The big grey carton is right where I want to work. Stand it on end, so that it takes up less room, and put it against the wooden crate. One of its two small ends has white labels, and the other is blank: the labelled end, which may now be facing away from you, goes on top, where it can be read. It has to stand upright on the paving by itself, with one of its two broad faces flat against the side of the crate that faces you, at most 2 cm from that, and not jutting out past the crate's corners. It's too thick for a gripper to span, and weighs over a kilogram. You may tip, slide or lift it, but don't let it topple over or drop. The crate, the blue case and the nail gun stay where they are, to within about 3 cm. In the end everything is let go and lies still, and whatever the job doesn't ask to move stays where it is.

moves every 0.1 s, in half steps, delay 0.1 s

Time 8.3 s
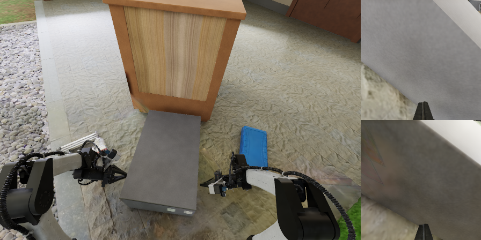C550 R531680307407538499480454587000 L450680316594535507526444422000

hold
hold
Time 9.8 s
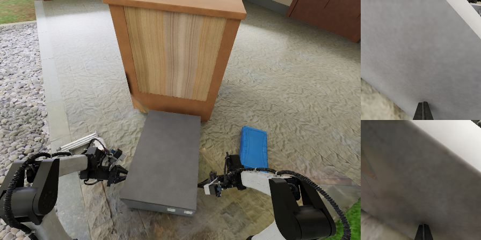C550 R526680307407536496479455587000 L456681316594533505525440424000

R470396474497494530500 L531398466492502474500
R469382466493494532500 L529382459487500475500
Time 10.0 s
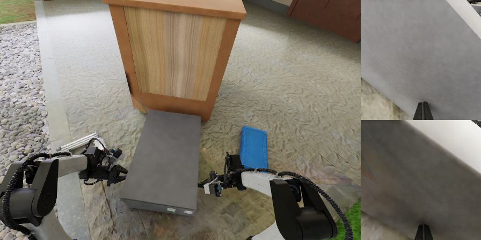C550 R526678306407536497481456588000 L456679316594533505525440424000

R468376460488494531500 L527374455480500474500
R467372457483494532500 L524370450471498475500
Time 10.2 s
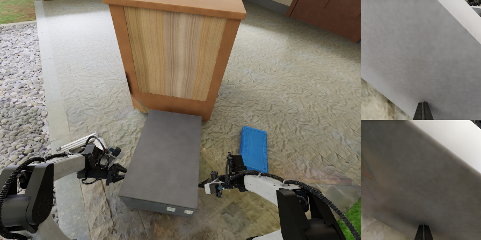C550 R526673305406535499483458589000 L455674316594533506526439425000

R469368456481496531500 L521368450466496476500
R470366457478496531500 L521364453466496476500
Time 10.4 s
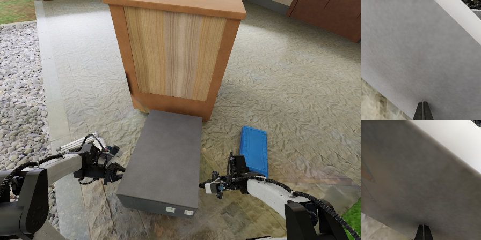C550 R525668303406534501487462592000 L455669314594533506527435429000

R471368460477496530500 L521364456464494477500
R473370464477494530500 L522366459463494476500
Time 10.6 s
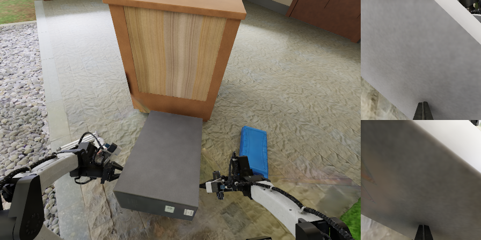C550 R525662301405532503491467594000 L455662314594533506529431434000

R474374468478494528500 L523366460463494476500
R476380472482494527500 L524374463464494477500
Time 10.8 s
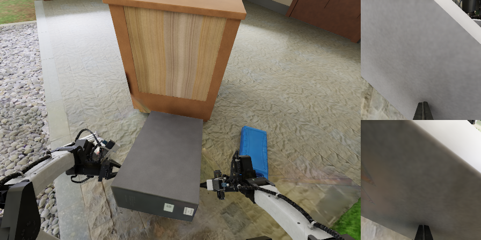C550 R524658300405530504495474596000 L454657314594533507530426439000

R479382478485494526500 L525380464466494476500
R479386484489492524500 L524388466470496477500
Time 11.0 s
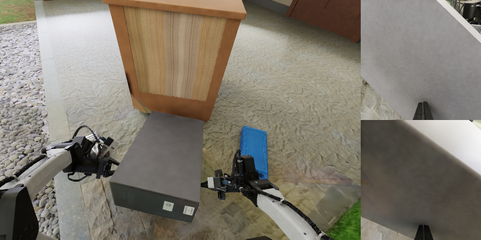C550 R524654299404529505499481598000 L454652314594533507531423445000

R479390488494492524500 L526394467473496476500
R479400491503490522500 L526408467480498477500
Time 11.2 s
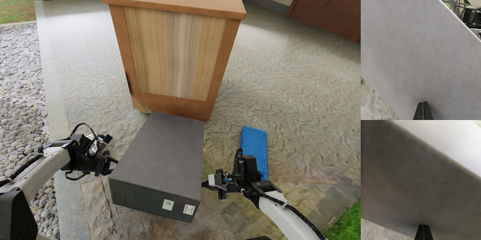C550 R524652299404528505501487599000 L454649314594533507532420449000

R480410490510488520500 L525420464484500478500
R482414491518486519500 L527428462490502477500
